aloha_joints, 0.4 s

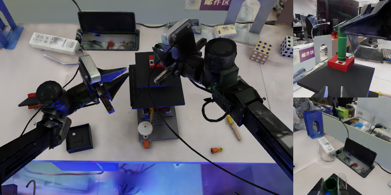R joints 28 92 81 -2 -18 -5, 433 -28 332, 68 69 -22, 71 -70 0, 15. L joints -16 94 50 55 45 -6, 398 62 276, 47 -87 12, -88 -47 0, 18. Camera 0 -2 862, 48 1 -88, -1 -100 -1
[-0.279, 1.637, 0.871, 0.963, 0.791, -0.109, 0.20, 0.490, 1.609, 1.418, -0.036, -0.313, -0.087, 0.17]

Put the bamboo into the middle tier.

[-0.279, 1.637, 0.871, 0.963, 0.791, -0.109, 0.20, 0.492, 1.611, 1.328, 0.057, -0.305, -0.085, 0.00]
